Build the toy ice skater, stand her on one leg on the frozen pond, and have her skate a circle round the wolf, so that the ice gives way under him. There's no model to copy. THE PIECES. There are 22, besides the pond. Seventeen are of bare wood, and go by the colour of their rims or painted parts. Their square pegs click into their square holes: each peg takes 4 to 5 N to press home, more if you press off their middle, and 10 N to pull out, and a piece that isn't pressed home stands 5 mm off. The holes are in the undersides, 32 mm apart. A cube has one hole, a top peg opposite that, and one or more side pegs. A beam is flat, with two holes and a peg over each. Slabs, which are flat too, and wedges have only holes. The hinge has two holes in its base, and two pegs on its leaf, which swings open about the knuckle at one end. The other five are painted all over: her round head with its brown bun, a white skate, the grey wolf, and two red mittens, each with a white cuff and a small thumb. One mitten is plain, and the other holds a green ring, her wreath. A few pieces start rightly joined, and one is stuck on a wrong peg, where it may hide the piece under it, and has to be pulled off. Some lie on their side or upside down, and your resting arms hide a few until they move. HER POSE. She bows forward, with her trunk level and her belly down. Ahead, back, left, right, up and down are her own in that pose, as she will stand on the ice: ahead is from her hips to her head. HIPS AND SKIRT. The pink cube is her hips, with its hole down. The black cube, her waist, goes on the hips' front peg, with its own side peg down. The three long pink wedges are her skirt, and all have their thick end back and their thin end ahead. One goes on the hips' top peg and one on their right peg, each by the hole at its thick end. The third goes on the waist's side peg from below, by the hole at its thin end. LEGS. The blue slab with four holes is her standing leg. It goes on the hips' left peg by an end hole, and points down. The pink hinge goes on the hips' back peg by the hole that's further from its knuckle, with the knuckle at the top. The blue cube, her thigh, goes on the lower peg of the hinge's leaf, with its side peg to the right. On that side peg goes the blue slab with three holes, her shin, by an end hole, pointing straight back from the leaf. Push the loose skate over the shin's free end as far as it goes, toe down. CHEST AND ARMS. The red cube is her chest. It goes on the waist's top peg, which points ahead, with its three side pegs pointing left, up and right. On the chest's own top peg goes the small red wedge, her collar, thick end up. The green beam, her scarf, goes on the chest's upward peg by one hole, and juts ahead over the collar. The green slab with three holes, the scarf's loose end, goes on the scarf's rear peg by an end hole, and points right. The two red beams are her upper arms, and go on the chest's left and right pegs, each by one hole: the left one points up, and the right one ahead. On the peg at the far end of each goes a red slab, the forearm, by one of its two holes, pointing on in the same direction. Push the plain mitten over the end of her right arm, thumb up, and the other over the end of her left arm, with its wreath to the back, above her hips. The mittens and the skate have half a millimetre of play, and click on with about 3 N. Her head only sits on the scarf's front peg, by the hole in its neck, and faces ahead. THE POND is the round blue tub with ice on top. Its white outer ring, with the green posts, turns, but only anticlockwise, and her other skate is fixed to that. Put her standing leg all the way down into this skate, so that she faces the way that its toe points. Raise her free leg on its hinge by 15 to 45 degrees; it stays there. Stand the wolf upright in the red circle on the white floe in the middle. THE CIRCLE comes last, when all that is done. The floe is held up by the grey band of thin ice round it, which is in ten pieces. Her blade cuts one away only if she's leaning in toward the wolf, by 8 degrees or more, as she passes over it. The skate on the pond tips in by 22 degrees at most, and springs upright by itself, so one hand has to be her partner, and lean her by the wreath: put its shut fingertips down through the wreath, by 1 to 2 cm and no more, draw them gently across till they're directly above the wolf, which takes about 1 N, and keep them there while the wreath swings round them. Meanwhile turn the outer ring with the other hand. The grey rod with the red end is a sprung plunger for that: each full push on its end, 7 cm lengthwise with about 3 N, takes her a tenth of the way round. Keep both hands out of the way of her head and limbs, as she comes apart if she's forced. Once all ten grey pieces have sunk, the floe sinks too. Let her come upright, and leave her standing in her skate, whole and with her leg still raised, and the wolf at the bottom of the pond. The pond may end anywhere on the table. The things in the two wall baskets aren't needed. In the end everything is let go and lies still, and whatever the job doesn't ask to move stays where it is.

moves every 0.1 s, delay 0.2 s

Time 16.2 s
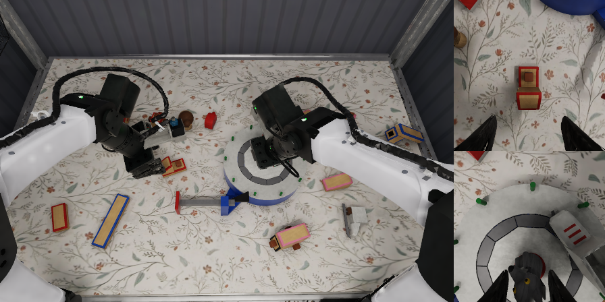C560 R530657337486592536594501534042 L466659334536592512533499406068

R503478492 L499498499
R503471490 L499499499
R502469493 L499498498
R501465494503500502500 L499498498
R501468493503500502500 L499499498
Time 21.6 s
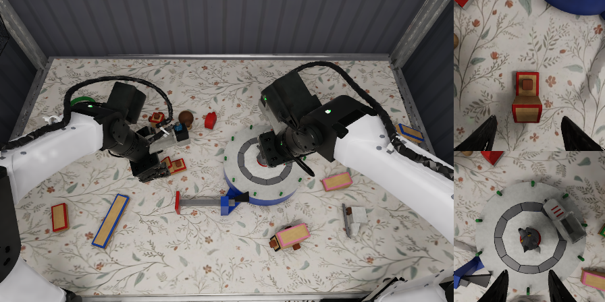C560 R532643331486592536594501535042 L468665334537592513535500406068

L505518504
L504515503
L503513503
L503512503
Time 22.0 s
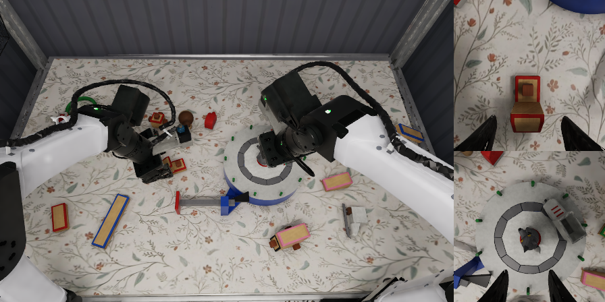C560 R532643331486592536594501535042 L469667334537592513535500406068

L502512503
L502512502
L502512502
L502512502
L502512502
L502512502
L502510501
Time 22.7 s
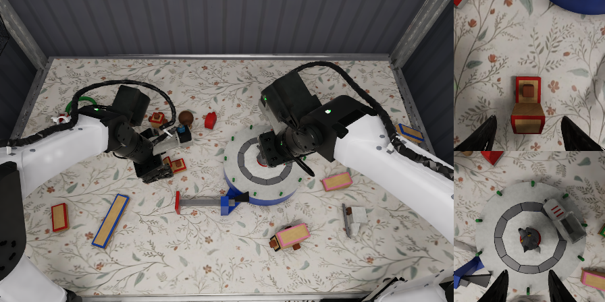C560 R532643331486592536594501535042 L469667334537592513535500406068

L502505501
L501501502
hold
hold
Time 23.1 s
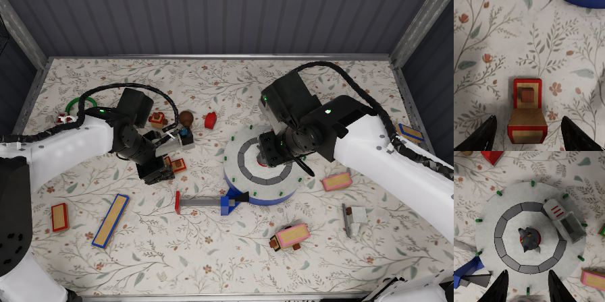C560 R532643331486592536594501535042 L470670335536592512534499406068

hold
L500500501500500499460
L500500500500500499460
L500500500500500499460
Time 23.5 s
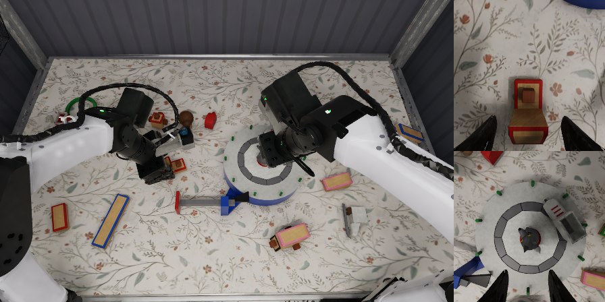C560 R532643331486592536594501535042 L470670335536592512534499406050

L501500500500500499470
L500500500500500499471
L500500500500500499471
L500500500500500499471
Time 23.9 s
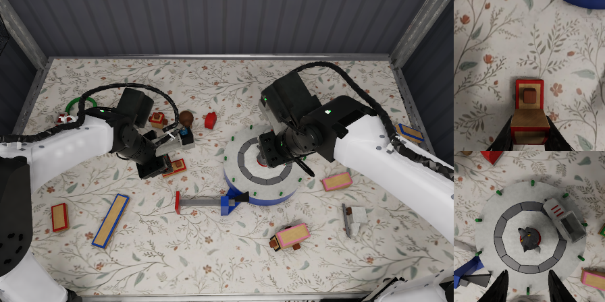C560 R532643331486592536594501535042 L470670335536592513534499406031

R498497499502497501500 L501489500
R495495498504494503500 L501478501
R492490496508490505521 L504463500498497497490
R487483497513486507521 L506449500497494495490
R487482500513486507511 L507449500498493494490
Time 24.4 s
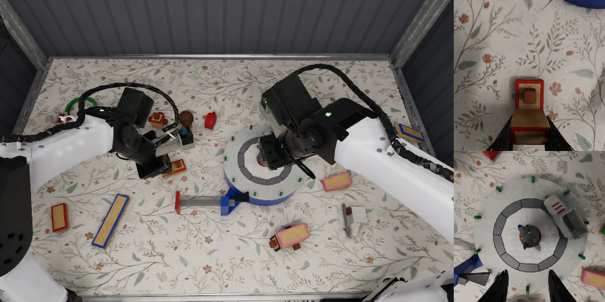C560 R532644329485592536593501537052 L470669334535593511535498406031

R484480501515484508500 L510455496496489491490
R483479501517482509500 L514462492493485488490
R482478498520480509500 L518467492490481485490
R480474497522478510500 L521466494489480484490
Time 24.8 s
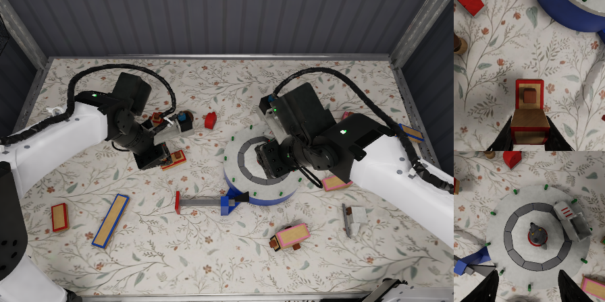C560 R530640327474587543587501549063 L471660335538592511544493411031

R479471498524478510500 L522464496490480483490
R479470497524478510500 L523462497490479482490
R480470496525479509500 L522462496489479482490
R481469495526479509500 L523462496488480482490
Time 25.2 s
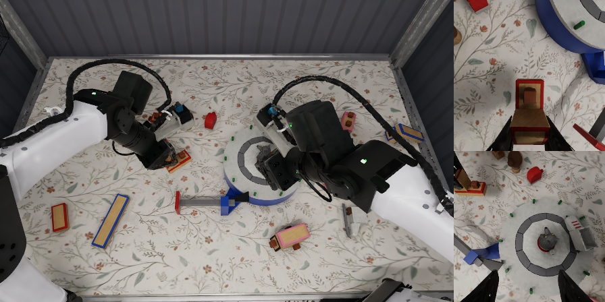C560 R527636323459576550576497565063 L475657333545589508560476424031

R482468494527480509500 L523462496488481483490
R483467493528480509500 L523461496487481483490
R483466491529481508500 L522460495487481483490
R484466490529481508500 L521459494486481483490
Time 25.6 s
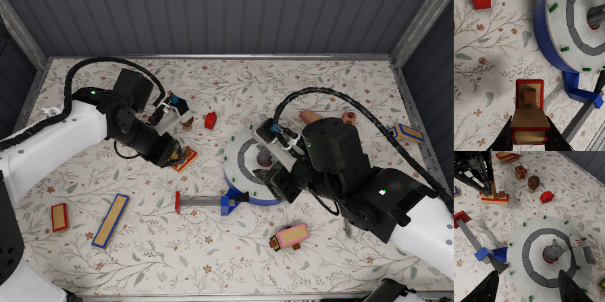C560 R524632318446563556563487576063 L480653332553585506571459442031

R485466489530482508500 L520459494486482483490
R487466488530483508500 L521459494485483483490
R488466487531483508500 L521458494485483483490
R489465486531484508500 L521458493484484483490
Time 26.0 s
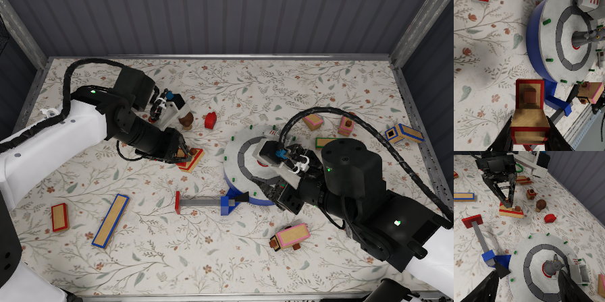C560 R522627313434547558551471581063 L484649330561579503575444465031

R489466487531485508500 L520457492484484483490
R487467487530486507500 L519456493484485483490
R481472497524490507500 L519455493483486483490
R476477505519493506500 L519455493483486484490
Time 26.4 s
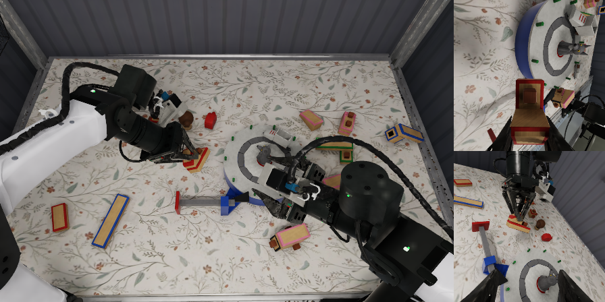C560 R521623308424531557540453579063 L488645328568574500573433491031

R481479509513496505500 L519455492483487484490
R489481508510498505500 L518455490482487484490
R495481506508500505500 L518454490482488484490
R497479505508500506500 L517454491481489485490
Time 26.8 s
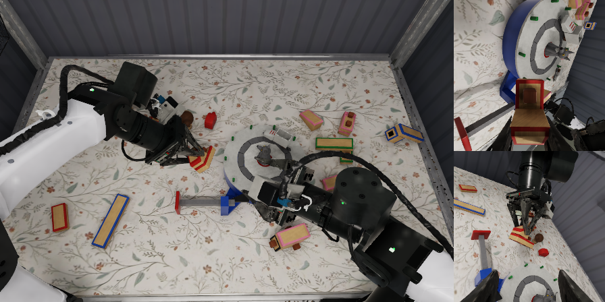C560 R516623308420526555535446577063 L492640325574567497567427517031

R497481504507500505500 L517455490481489485490
R497484504506500504500 L516455490480490485490
R498485504506500504500 L515455488480491486490
R498485504506500504500 L513456488481492487490
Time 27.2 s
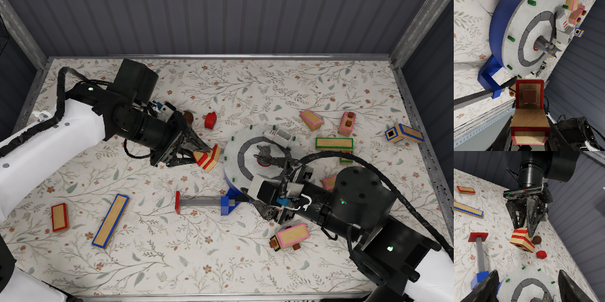C560 R515621308420523555536445575063 L495634323580560494557429542031

R498485504506500504500 L511459490486494488490
R498486503505500504500 L510460491489496489490
R498486503505500504500 L509461492491497489490
R498488503505500503500 L509462491491498490490
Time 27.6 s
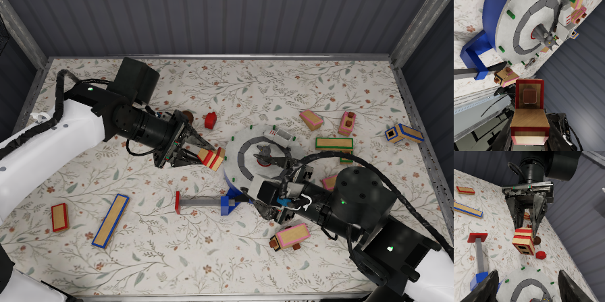C560 R515620308420522555536445575063 L498630321583554491548436560031

R498489503504500503500 L508463492493498490490
R498490503504500502500 L508463491493499490490
R499491503503500502500 L507463491493499490490
R499491503503500502500 L506466492496500491490
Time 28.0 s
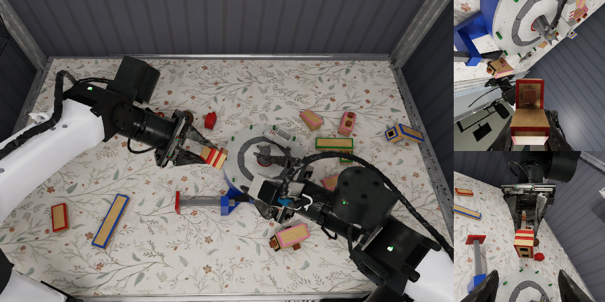C560 R515620309420521556537444574063 L499628320585551489543443570031

R498491502503500502500 L505468494500501492490
R498491502503500502500 L504469495503502493490
R498491503503500502500 L504470495504502493490
R499491503503500502500 L504470495504502493490
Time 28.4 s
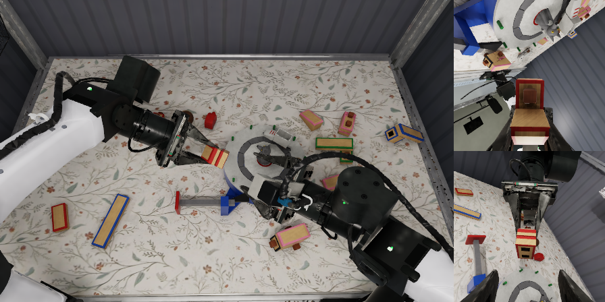C560 R515620309420521556537444574063 L500627320586549488541447575031

R499491503503500502500 L503471494504502493490
R498491502503500502500 L503471494504502493490
R498491502503500502500 L503472495504503493490
R498491503503500503500 L503473495504503493490
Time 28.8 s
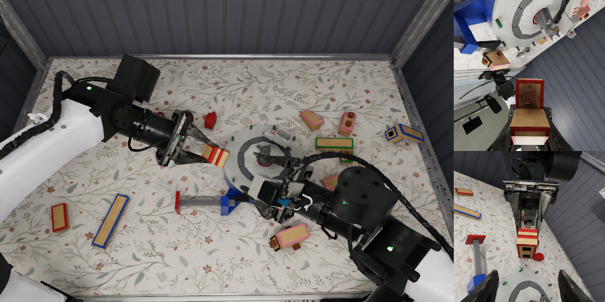C560 R515620309420521556537444574063 L500626320587549488540447575031

R499491503503500502500 L503473495504503493490
R498491502503500502500 L503474495504503494490
R498491502503500502500 L503474495504502494490
R499491503503500502500 L503474495504502494490
R499491502503500502500 L503474495504503494490
R499491502503500502500 L503474495504503494490
R499491502503500502500 L503474495504503494490
R499491502503500502500 L503475495504502494490
R499491503503500502500 L503475494504502494490
R499492502502500502500 L503475494504503494490
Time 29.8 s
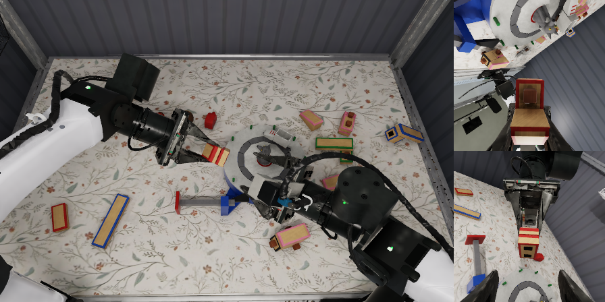C560 R515619309419520556537443574063 L500625320587548488540447575031

R499492502502500502500 L502476494504503494490
R498493502 L502476494504503494490
R499493502 L502476494504502494490
R499493502 L502476494504503494490
R499493502 L502476494504503494490
R499493502 L502476494504503494490
R499494502 L502476494503502494490
R499493502 L502476494503502494490
R499494502 L502478495503502495490
R499494502 L502480496503502495490
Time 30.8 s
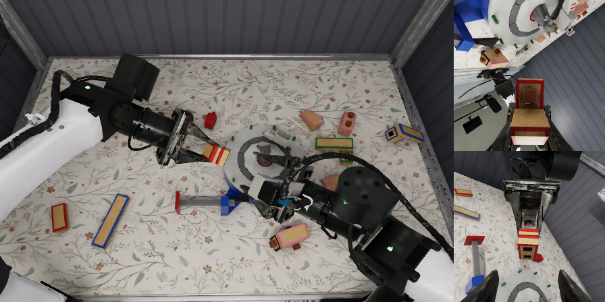C560 R515619309419520556537443573063 L500624319587547488540446574031

R499494502 L502482497503502496490
R499494502 L502482497503502496490
R499494502 L502482497503502496490
R499495502 L502483496502502496490
R499495501 L501484496502502496490
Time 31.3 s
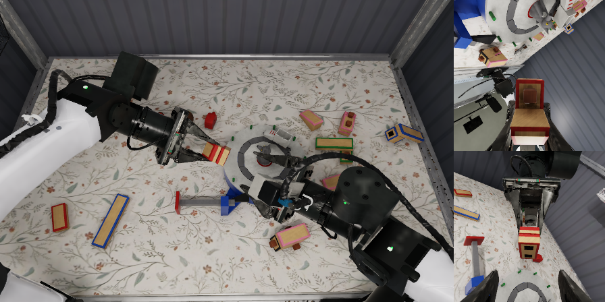C560 R515618309419519556537443573063 L500623319588547488539445574031

R499496501 L502484496502502496490
R499497501 L502484496502502496490
R499497501 L501484496502502496490
R499497501 L502484496502502496490
R499497500 L501484496502502496490
R499497500 L501484496502502496490
R499497500 L501484496502502496490
R499497501 L501484496502502496490
R500497501 L501484496502502496490
R500497501 L501486497502501497490
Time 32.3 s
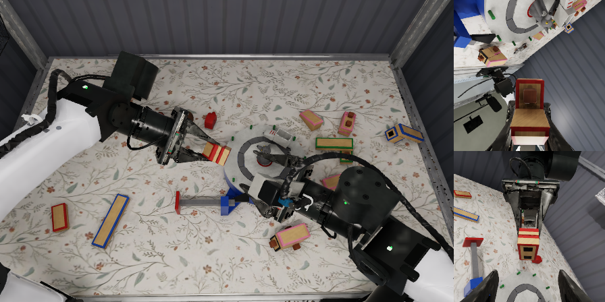C560 R515618309419519556537442573063 L500623319588546488539445574031

R500497501 L501489497502501498490
R499497501 L500494498
R499497501 L500498499
R499497500
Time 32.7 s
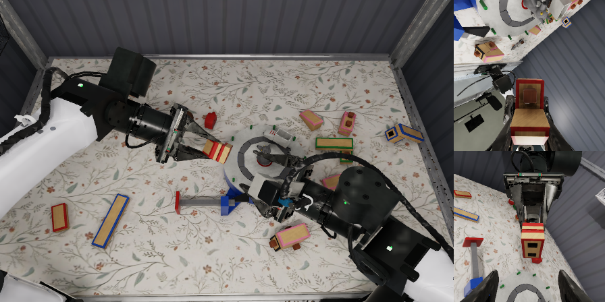C560 R515618309419519556537443573063 L501619319589544488538442572031

R499497500
R499496500
R492497506500501501500
R485497511
R485497510500501502500
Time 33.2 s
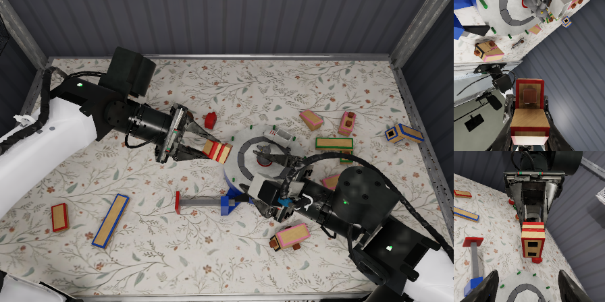C560 R514618309419519556537443573063 L501619318589544488538443572031

R486494511501502503500
R488491510502502504500
R487491511501502503500
R491491509501502503500
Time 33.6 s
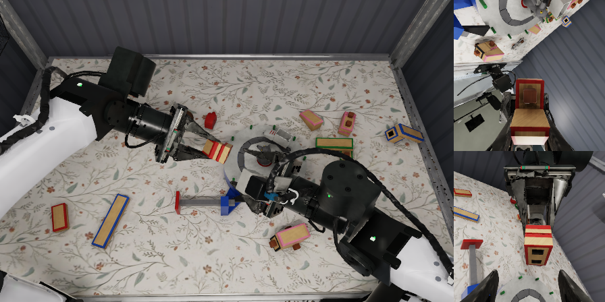C560 R510621312419520555536443574063 L501619318589544488539442572031

R493491508501502503500
R493492507501502503500
R492494507500502502500
R491495507500502502500
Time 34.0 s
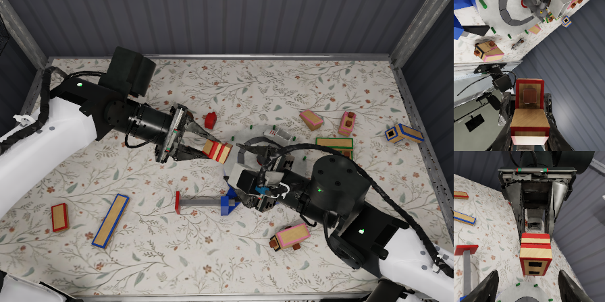C560 R507620314419519555536443573063 L501619318589544488539442572031

R492494507500502502500
R493495507500502503500
R496494505500502502500
R498494504500502502500
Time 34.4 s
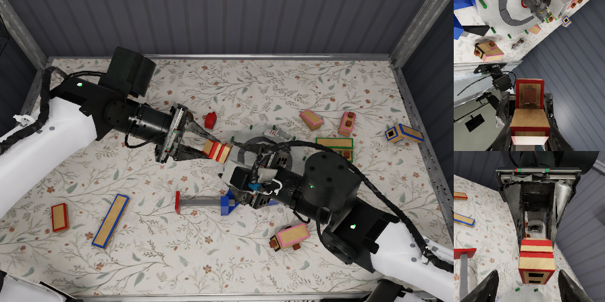C560 R505621315419519555536443574063 L501619318589544488539442572031

R498493502
R498494502
R499495502
R499495502
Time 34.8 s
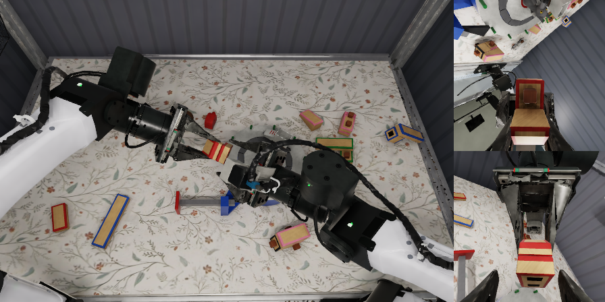C560 R504621316419519555536443573063 L501619318589544488539442572031

R499495502
R499495502
R499495502
R499495502
R499495502
R500496502
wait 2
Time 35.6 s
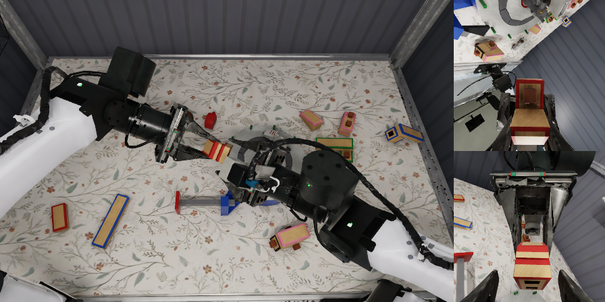C560 R504619316419518556538443573063 L501619318589544487539442572031

hold
R500500501500500500460
R500500501500500500460
R500501500500500500460
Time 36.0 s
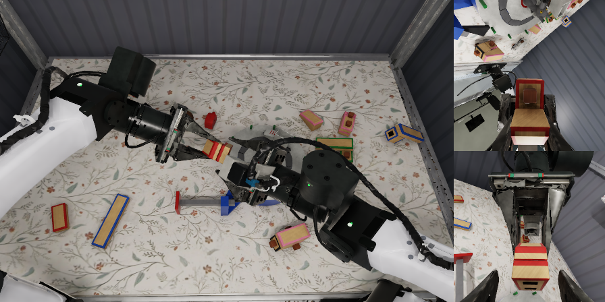C560 R504619316419518556538443573045 L501619318589544487539442572031

R500501500500500500470
R500501500500500500471
R500501500500500500471
hold
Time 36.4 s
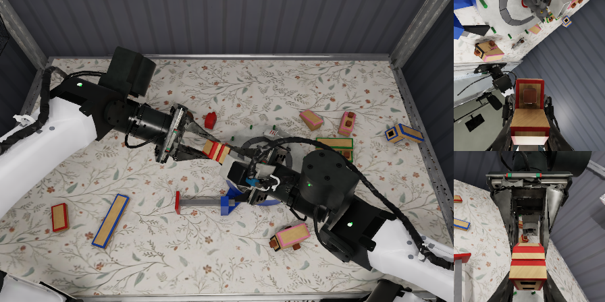C560 R504619317420517557539443572030 L501619318589544488538442572031

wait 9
R503509501498502498490 L496501506502497501490
R507517503496503496490 L492502512503495503490
R510523503494504494490 L488503516504493504490
R513529504493505492490 L486504518505492505490
R514533503492506491490 L483505522505491506490
R517539503490507489490 L480505525506489507490
R519543504489508488490 L477506528507488508490
R521546504489509487490 L475506530507487508490
R521546504489509487490 L475506530507487508490
R523549504488509486490 L474506532508486509490
R524550504487509485490 L472506533508486509490
R518539500490506488490 L484503520507491507490
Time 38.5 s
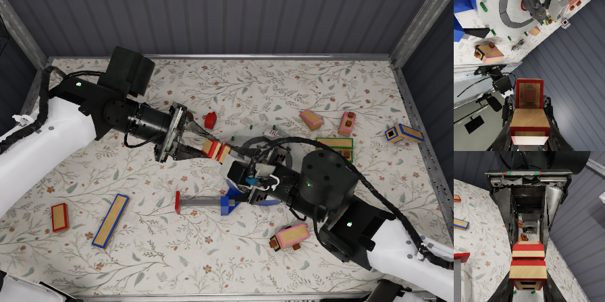C560 R506623318423521560541444572030 L497620323588547494536442573031

R514527500493504491490 L490504513505494506490
R514524499494504493490 L490506512504494506490
R513524499494503493490 L490506512503495505490
R512522499494503494490 L492506510503495505490
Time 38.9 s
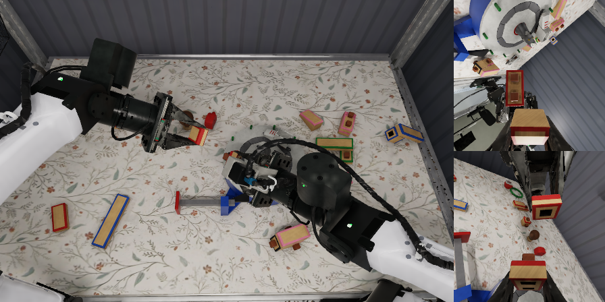C560 R509629318427530562540445574030 L494620327587549501533440573031

R511518499495502494490 L492505510503496504490
R510516498495502495490 L493505509502496504490
R509515498496502495490 L493505508502496504490
R508514498496501496490 L493505508502496504490
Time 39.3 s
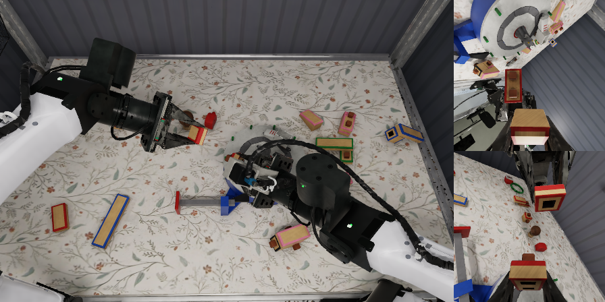C560 R510631319429532562540446574030 L493620327586550502533440573031

R508513498496501496490 L493505508502496504490
R508513498496501496490 L494505508502497504490
R508513498496501496490 L494504508502497504490
R508513498496501496490 L495504507502497503490
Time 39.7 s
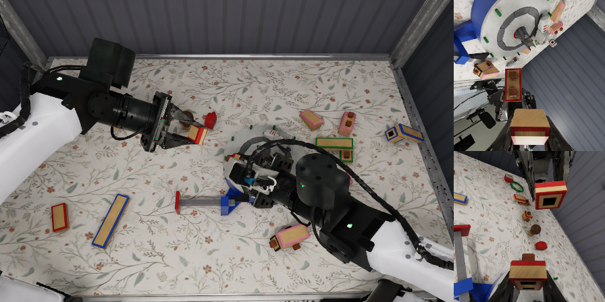C560 R510631319429533562540446574030 L493621328586551503533440573031

R508512498497501496490 L495504506502498503490
R507512498497501496490 L495505505501498503490
R507512498497501496490 L495504505501498502490
R507512498497501496490 L496504505501498502490
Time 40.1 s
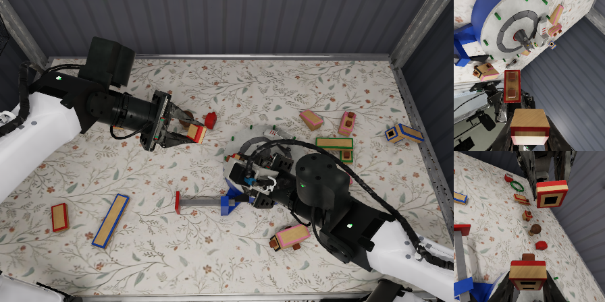C560 R510631319429533562540446574030 L493620328586551504533439572031

R507512498497501496490 L496504505501498502490
R507512498497501496490 L496504504501498502490
R507511498497501497490 L496504504501498502490
R506508498498500498490 L496504504501498502490
R504504499 L496504504501498502490
R502500499 L496505504501498502490
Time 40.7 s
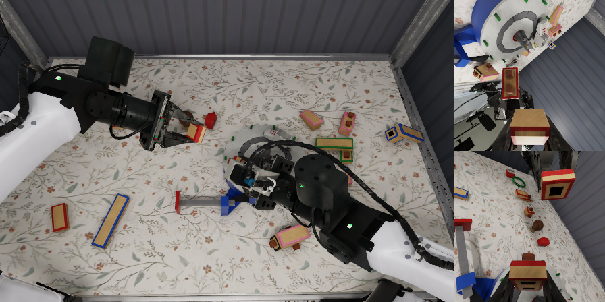C560 R512634318431537562539447575030 L493620328586551504533439572031

R501498498 L496504503
R500498498 L497504502
R500498498 L498504501
R500498498 L499504501
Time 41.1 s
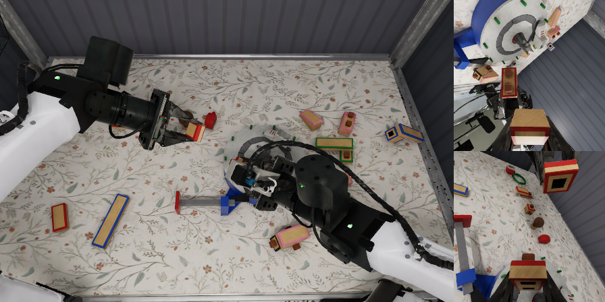C560 R512635318431537562539447575030 L492620329585552505533439572031

R500498498 L499504501
R500498498 L499504500
R500498498 L499504500
R500499498 L499504500
L499504500
L499504500
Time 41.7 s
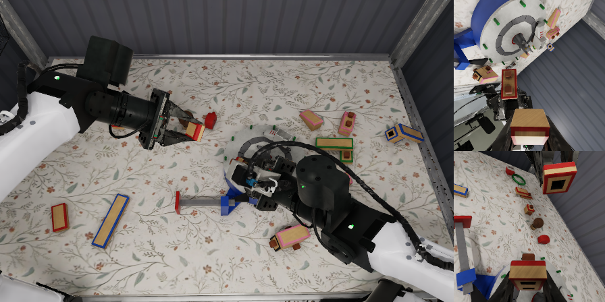C560 R512634318431537562539447575031 L492620329585552506533438572031

L499504500
L499504500
L497507505502500504490
L495509510506501506490
L492514518511502510490
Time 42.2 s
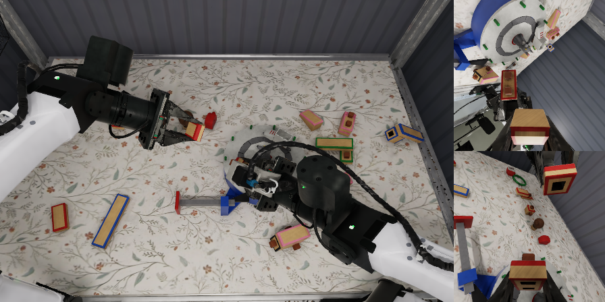C560 R512634318430537562539447575031 L492621330585553506533438571031

L490518526515503513490
L488523531517504517490
L486529533517505519490
L484530533517506521490
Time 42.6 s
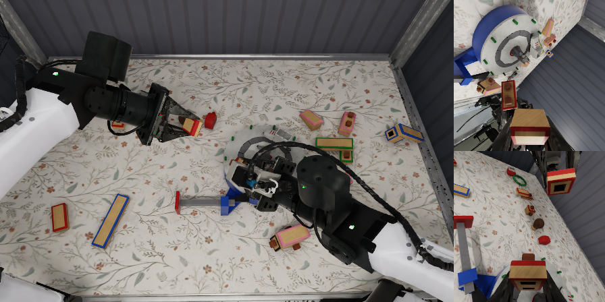C560 R512634318430537561538447575031 L490622335580558513540431560031

L482530532517507522490
L481529531517508523490
L480529530516509523490
L478529530515510524490
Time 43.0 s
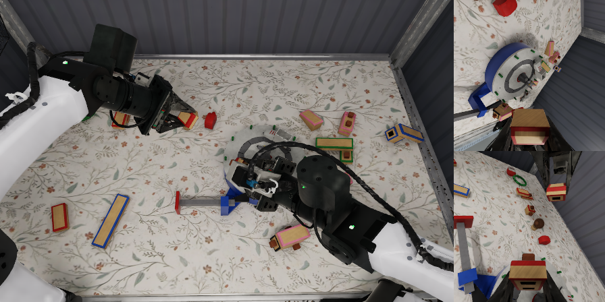C560 R512634318430537561538447575031 L486629345570569521556430544031

L477529530514510524490
L476529529513511525490
L476529527512512525490
L475528527511512526490
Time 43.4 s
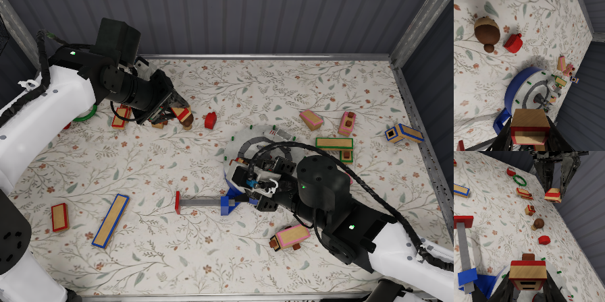C560 R512634318430537561538447575031 L480634354557577528573437527031

L474528526510513526490
L473527525509513527490
L472527524509513527490
L471527522507514528490
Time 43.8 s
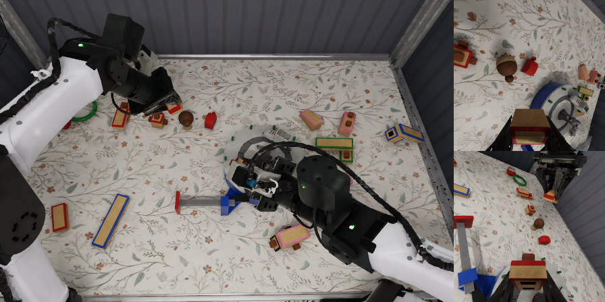C560 R512634318430537561538447575031 L474639362543584533587452510031

L470526522506514528490
L470526522505514528490
L469526521504514528490
L473530517502513525490
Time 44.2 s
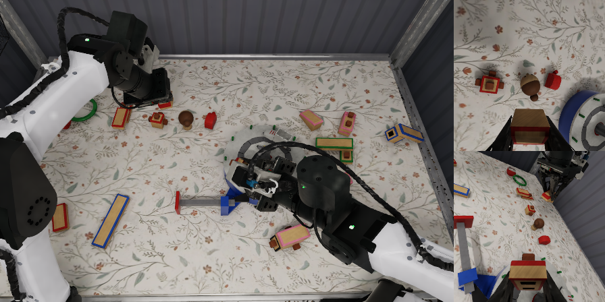C560 R512634318430537561538447575031 L467644369527589537596473493031

L477532514501511521490
L482532510500508517490
L486529510500506514490
L489525508499504510490
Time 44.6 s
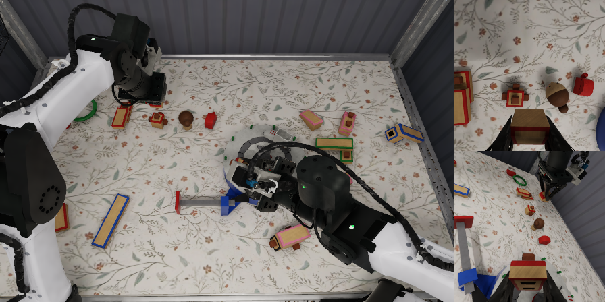C560 R512634318430537561538447575031 L461649373515591538598492481031

L492527505498502507490
L494528502497501505490
L495528501498500504490
L495530500497500504490
